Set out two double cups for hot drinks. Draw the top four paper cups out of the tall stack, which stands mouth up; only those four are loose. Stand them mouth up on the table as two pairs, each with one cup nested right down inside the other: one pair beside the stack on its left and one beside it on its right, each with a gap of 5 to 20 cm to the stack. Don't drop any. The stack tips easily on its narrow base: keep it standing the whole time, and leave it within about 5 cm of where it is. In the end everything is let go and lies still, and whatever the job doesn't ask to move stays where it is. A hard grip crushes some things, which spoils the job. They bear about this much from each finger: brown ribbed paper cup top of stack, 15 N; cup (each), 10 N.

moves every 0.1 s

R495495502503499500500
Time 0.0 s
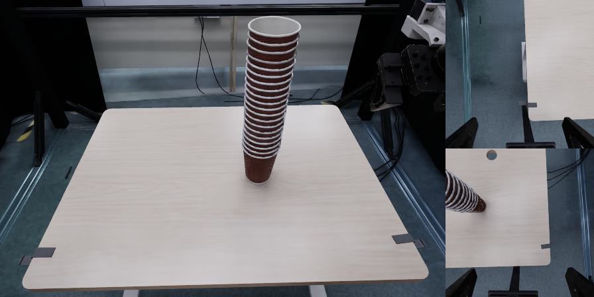C543 R564568341497588547600503500095 L390568341500589546600502496095

R491490503506498501500
R478477508514495502500
R465464512522492503500
R452453519529490504500
R447448524533489505500
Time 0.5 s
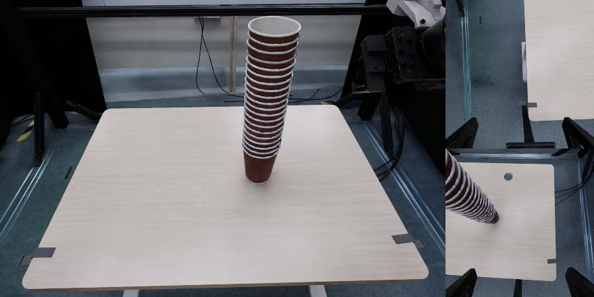C543 R553559344490577563599503511095 L390568341500589546600502496095

R445451532535490506500
R447455539535491507500
R451459545535493507500
R455459548536494507500
R463461544533496506500
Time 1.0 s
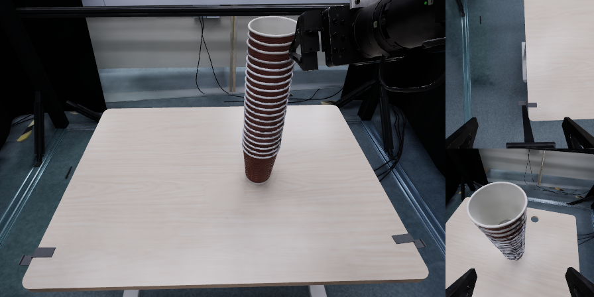C543 R530551356473551581595503530095 L390568341500589546600502496095

R470463539531497506500
R479465530526498506500
R485472523520499505500
R491477515514500503500
R495482509510500502500
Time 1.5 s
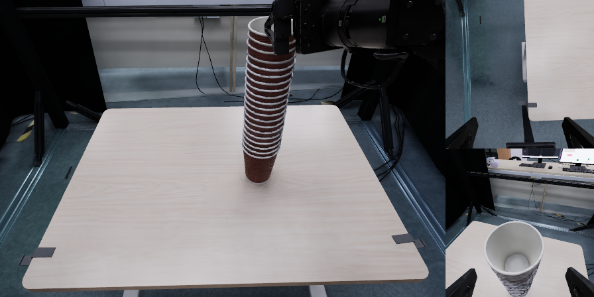C543 R523544364468531589594501533095 L390568341500589546600502496095

R497487505507500501500
R498491504505500501500
R498493503504500500500
R498494503503500500500
R499496502
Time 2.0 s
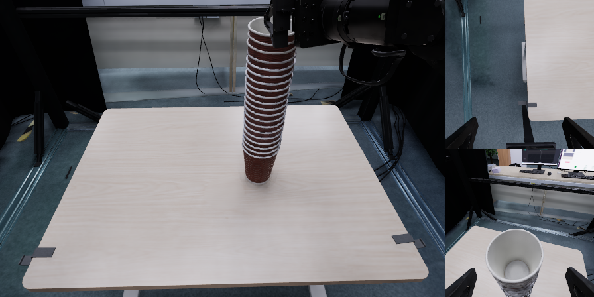C543 R523542365468528591594501533095 L390568341500589546600502496095

R499498502
hold
hold
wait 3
R497503500
R495505501500499500500
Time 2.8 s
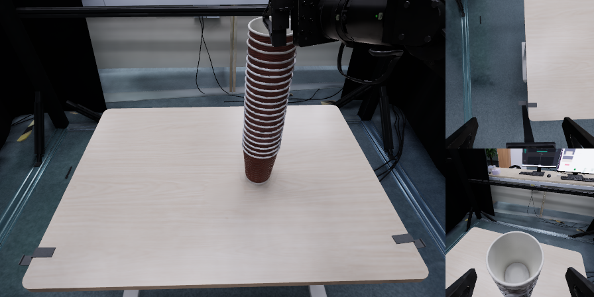C543 R522542366468527591594500533095 L390568341500589546600502496095

R493511505
R492516510500499500500
R492517516
R492515521
R493510522
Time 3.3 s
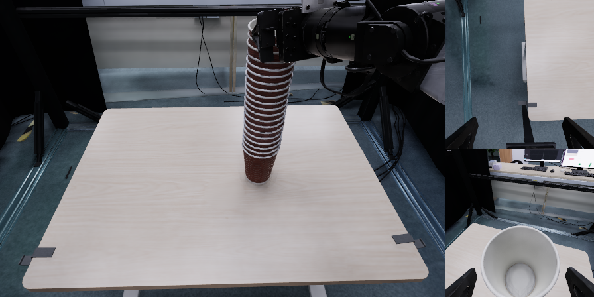C543 R519550371467529590594500535095 L390568341500589546600502496095

R493506521503500502500
R495503518503500502500
R495502515503500502500
R497499510
R498499507
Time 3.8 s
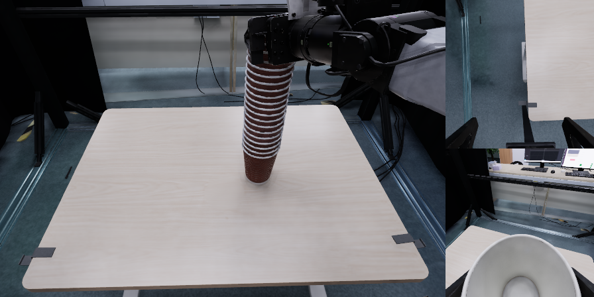C543 R516553377467528590594500535095 L390568341500589546600502496095

R499498504
R500498502
hold
hold
hold
R500500501500500500494
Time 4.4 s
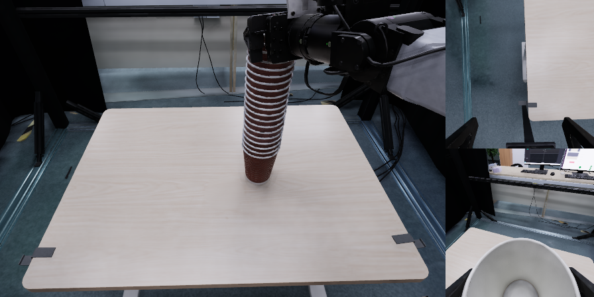C543 R516552377467526591594500535094 L390568341500589546600502496095

R500500501500500500494
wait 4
R501497500
R501493500
R500487500
R501482500
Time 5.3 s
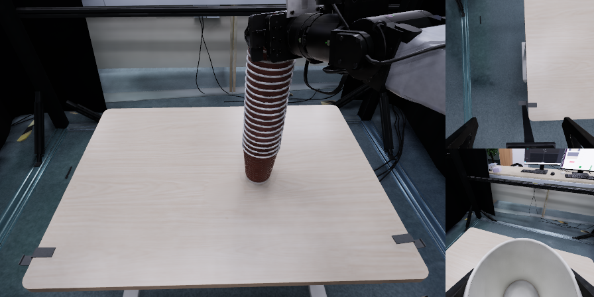C543 R516552378467527590594500535090 L390568341500589546600502496095

R501479499
R501479497
R502485497
R501490498
R501493498
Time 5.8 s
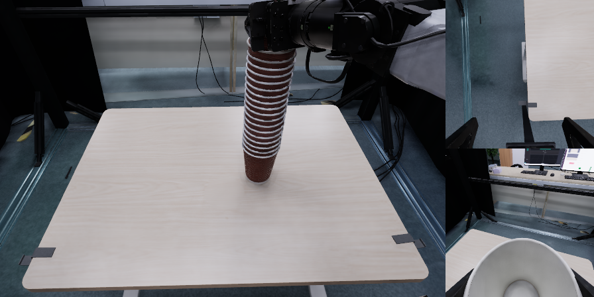C543 R516549378467527590594500535090 L390568341500589546600502496095

R501492498
R501490498
R501489498
R501490498
R501494499
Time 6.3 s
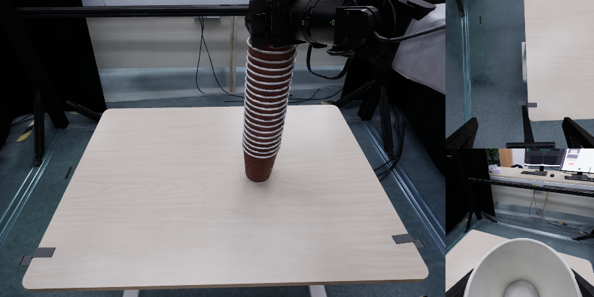C543 R516547378467526591594500535090 L390568341500589546600502496095

R501498499
hold
hold
hold
R500498499
R500498499
hold
hold
R501498500
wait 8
R500489499
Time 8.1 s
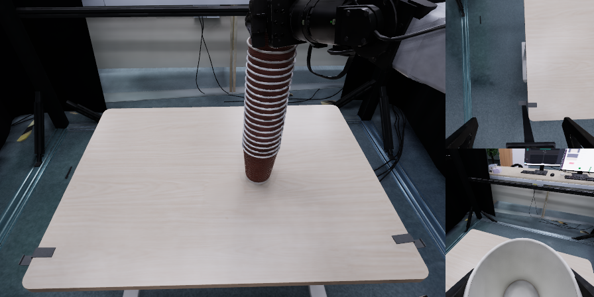C543 R516547378467527590594500535090 L390568341500589546600502496095

R500480499
R500465500
R499461502
R504466504495501499500
R509475504492502498500
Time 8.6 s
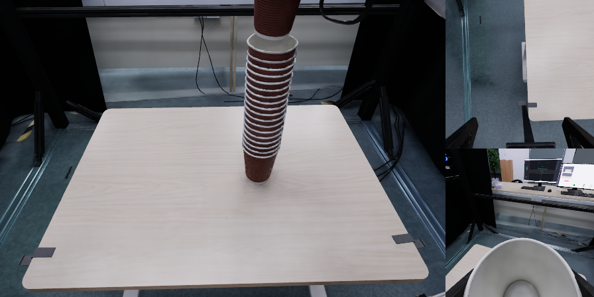C543 R517523377466517593594500534090 L390568341500589546600502496095

R523487504490506497500
R536494504489509497500
R549507504488513497500
R555515505489515498500
R560532505489516498500
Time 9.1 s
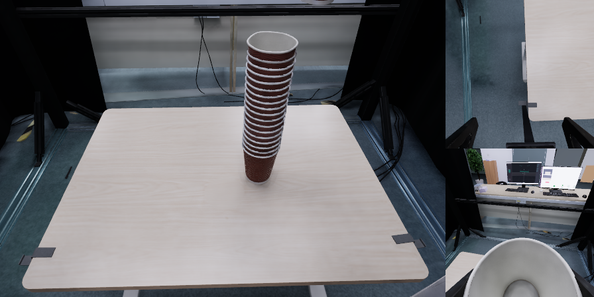C543 R535512377482519596598500519090 L390568341500589546600502496095

R563542506490517499500
R556559503492515500500
R547566501496513500500
R533571502500509500500
R524568504504507500500
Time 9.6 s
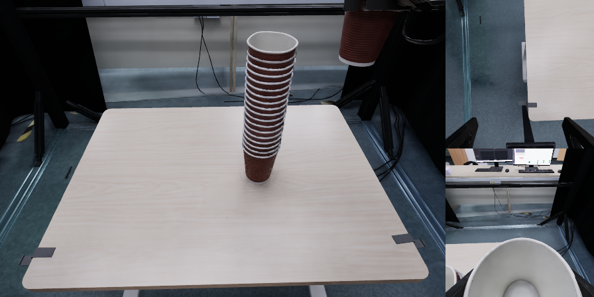C543 R556540376501532595600500499090 L390568341500589546600502496095

R517566507506505500500
R514564507508504500500
R511564507508503500500
R509564506508502500500
R506563506509501500500
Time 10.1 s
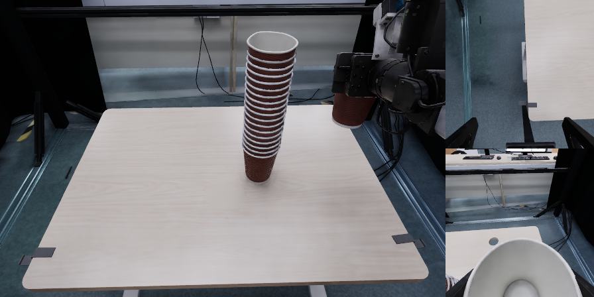C543 R561573376505534594600500494090 L390568341500589546600502496095

R505563505509501500500
R504563505508501500500
R503565507507500500500
R502559506507500500500
R501550504507500500500
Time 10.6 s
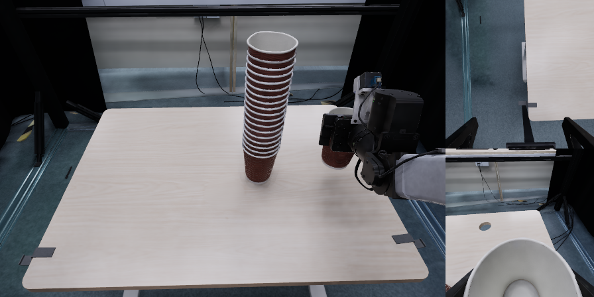C543 R562603376507533594600500493090 L390568341500589546600502496095

R500533503508500500500
R500524503508500500500
R500518501507500500500
R500519499505500500500
R500518497
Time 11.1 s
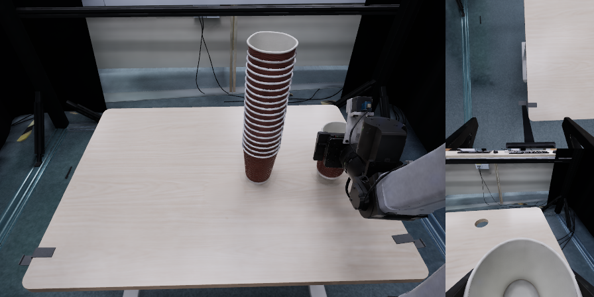C543 R562612378507527596600500493090 L390568341500589546600502496095

R500517496
R499516495
R499517495
R499516494
R499515493
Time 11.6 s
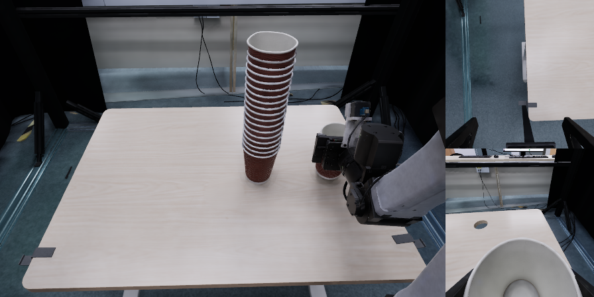C543 R562614379507524597600500493090 L390568341500589546600502496095

R499514493
R500515493497500501500
R500516492496500501500
R499516492496500501500
R499515493496500501500
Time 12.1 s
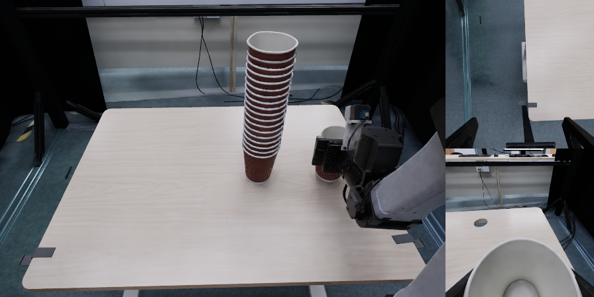C543 R562616377507525596600500493090 L390568341500589546600502496095

R500509497
R500503499
R500502499
R500502499
R500502499
R500502499
R500502499
R500502499
R500502499
R500502499
R500502499
R500502499
R499502499
R500502499
R499502499
R499502500
R499502500
R500502500
R500502499499500500506
R500502500499500500506
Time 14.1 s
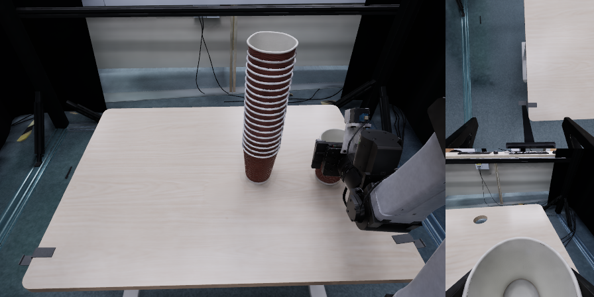C543 R562618377507527596600500493093 L390568341500589546600502496095

hold
R500496502
R500495503
R500494503
R500488497
R500482492
R498468484
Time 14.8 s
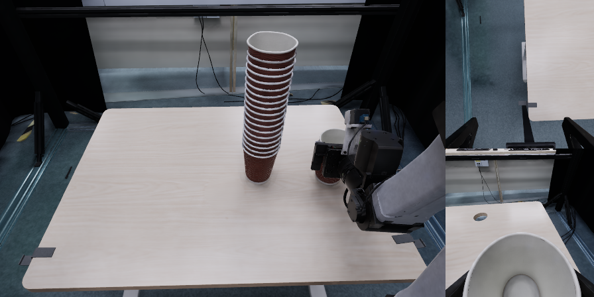C543 R562616375507528596600500493094 L390568341500589546600502496095

R496457478
R494448474500499499500
R493448471497498499500
R488448473494497500500
R484444477493495500500
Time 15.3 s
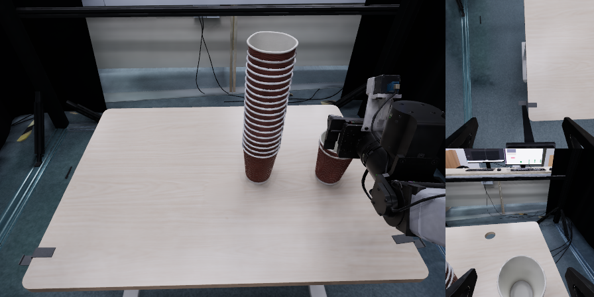C543 R561589366506519598600500494094 L390568341500589546600502496095

R477444479491493500500
R474447479490492500500
R466451481490489499500
R462452483491488499500
R455456487492485499500
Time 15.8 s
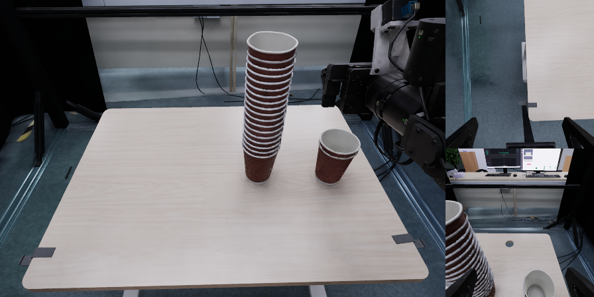C543 R548561361492521598600500508094 L390568341500589546600502496095

R450457490493483498500
R450471496494484498500
R450482500494484498500
R459494503496488498500
R467497506497491499500
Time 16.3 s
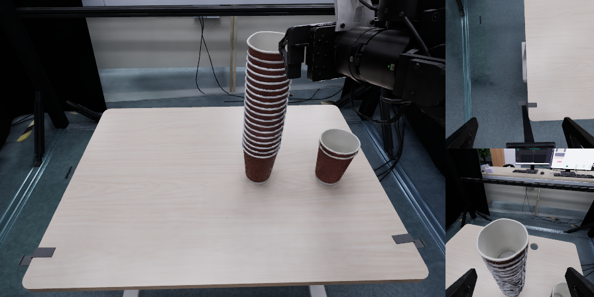C543 R528551361472527592596500529094 L390568341500589546600502496095

R478498508500494499500
R485496510502496500500
R492491506503498500500
R494486503505498501500
R495483500505499501500
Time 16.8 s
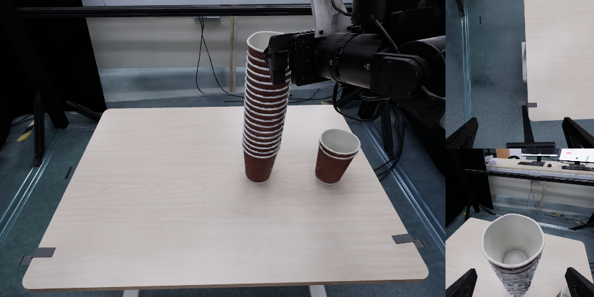C543 R524555364469531590595500532094 L390568341500589546600502496095

R496482500506499501500
R496482500506499501500
R497483500506499501500
R498484500505499501500
R499489500503500501500
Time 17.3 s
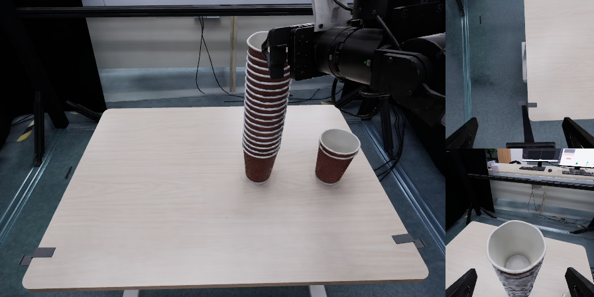C543 R523552364468528591594500533094 L390568341500589546600502496095

R499493499
R500498499
hold
R501502500
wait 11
R499503501
R497505503500499499500
R495510508
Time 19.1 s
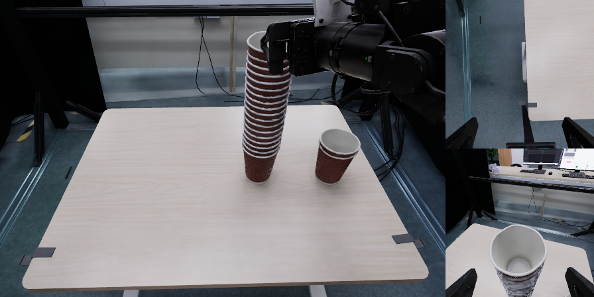C543 R522550364467526591594500534094 L390568341500589546600502496095

R493515513
R491520521
R489523526
R488520528
R489516527
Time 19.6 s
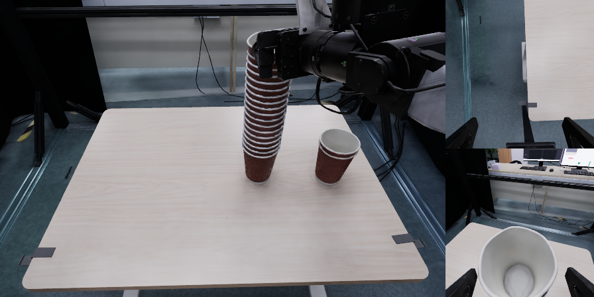C543 R519557372468528590594500534094 L390568341500589546600502496095

R490511522
R492508518
R493504513
R494502510
R496500507
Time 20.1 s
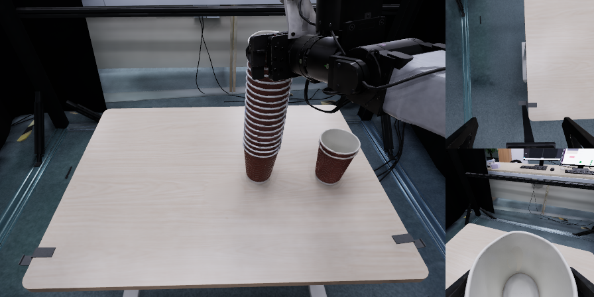C543 R517560377467528590594500534094 L390568341500589546600502496095

R496500505
R497500504
R497500503
R497501503
R497501503
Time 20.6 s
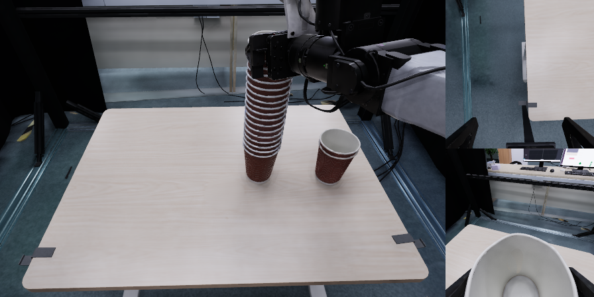C543 R517559377467527591594500534094 L390568341500589546600502496095

R497501503
R498501502
R498500500
hold
hold
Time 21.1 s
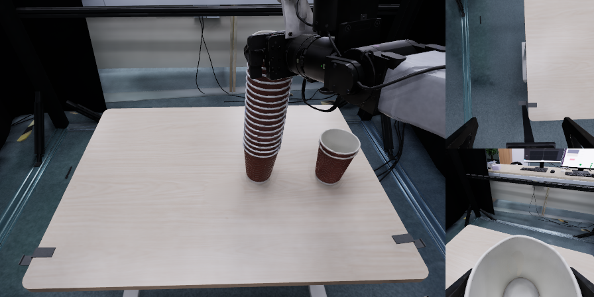C543 R517560378467527591594500534094 L390568341500589546600502496095

hold
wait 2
R500500500500500500494
R500500500500500500494
hold
hold
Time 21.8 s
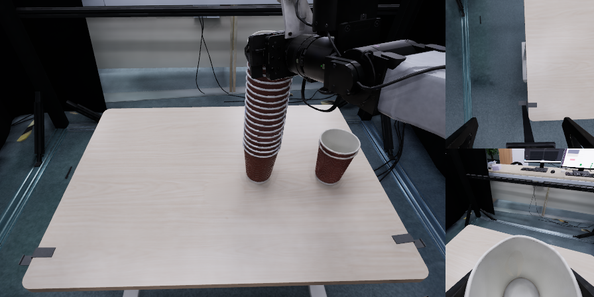C543 R517560378467527591594500534090 L390568341500589546600502496095

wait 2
R500497500
R500493500
R500487500
R500482500
R500482500
R500487500
R500495500
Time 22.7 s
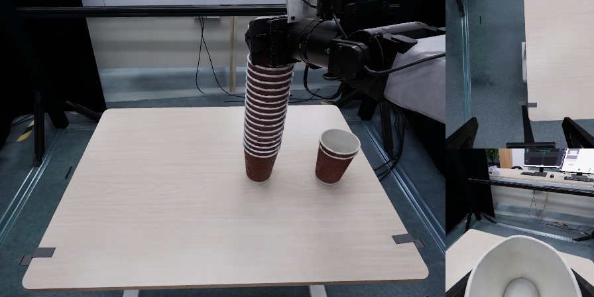C543 R516553378467524591594500534090 L390568341500589546600502496095

hold
hold
hold
hold
hold
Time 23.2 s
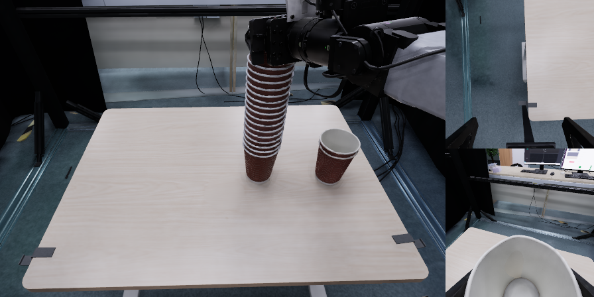C543 R516554378467526591594500534090 L390568341500589546600502496095

hold
hold
hold
hold
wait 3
R500490500
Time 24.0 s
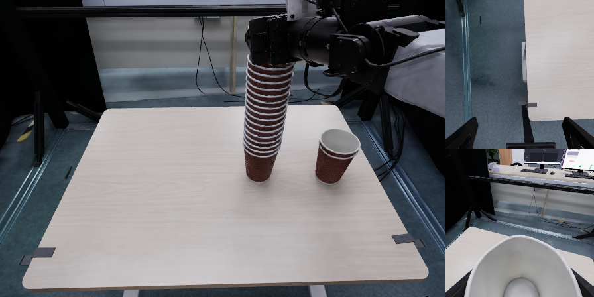C543 R516554378467527590594500534090 L390568341500589546600502496095

R500481500
R500466499
R500458498
R496456498498499500500
R492459498496498499500
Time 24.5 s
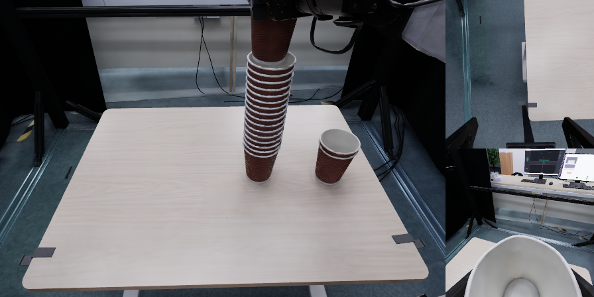C543 R515534379466521592594499535090 L390568341500589546600502496095

R478471498495495498500
R466482498493492498500
R454497499493489497500
R448504500493488497500
R443517501493488497500
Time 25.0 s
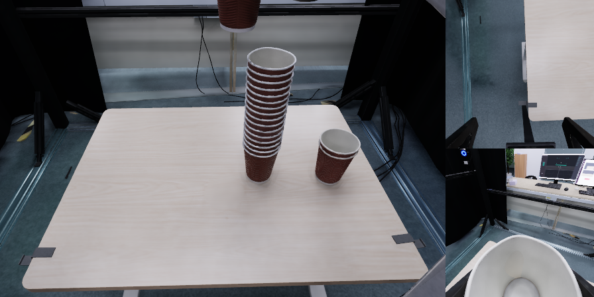C543 R498522378454522586588499547090 L390568341500589546600502496095

R438523501495487498500
R440539501496489498500
R444549502498490499500
R454561504500492500500
R462567506501494502500
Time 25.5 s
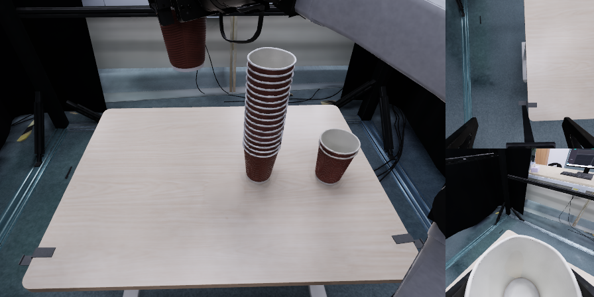C543 R475543377442532575579500561090 L390568341500589546600502496095

R472567506503496503500
R478559504506497505500
R484553503508498507500
R487551503509498507500
R490553504508499507500
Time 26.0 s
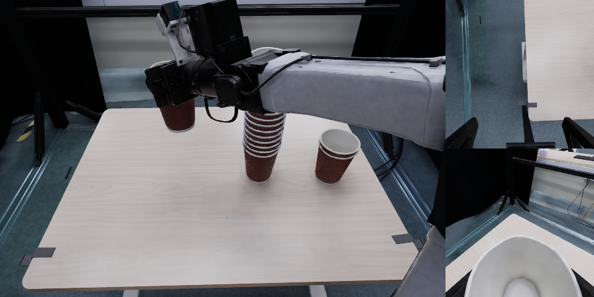C543 R468575376440535572577500564090 L390568341500589546600502496095

R491558505508499507500
R493563504507500506500
R495564503506500505500
R496552502506500505500
R497539502506500506500
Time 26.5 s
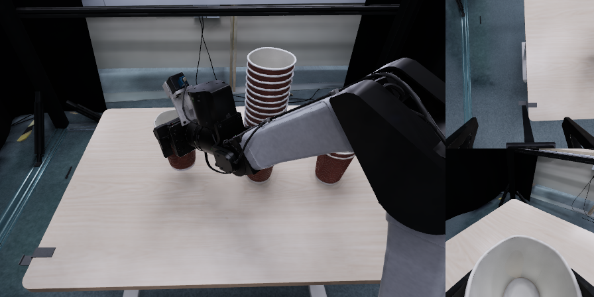C543 R467605377439534572576500565090 L390568341500589546600502496095

R498526502506500506500
R499520501506500505500
R500517499505500504500
R501518498503500503500
R502517497502500502500
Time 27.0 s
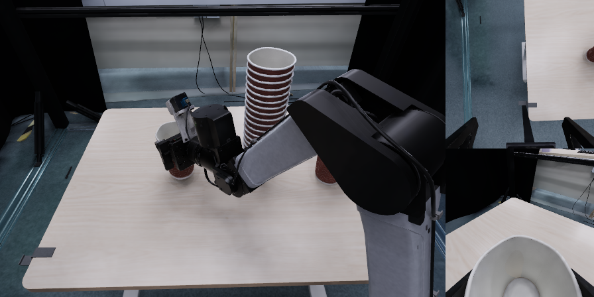C543 R466613378438528573576500565090 L390568341500589546600502496095

R502516497
R503514496
R503514496
R504512496
R504511496
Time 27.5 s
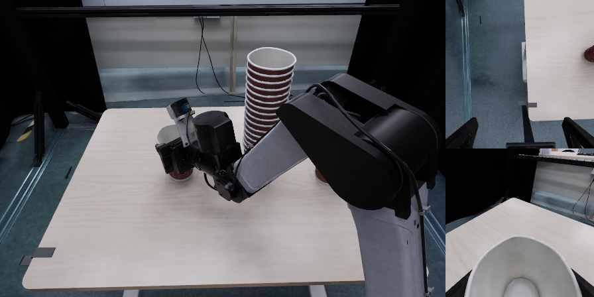C543 R465615378438526574576499565090 L390568341500589546600502496095

R504510495
R504510495
R504511495
R503509496
R502506498
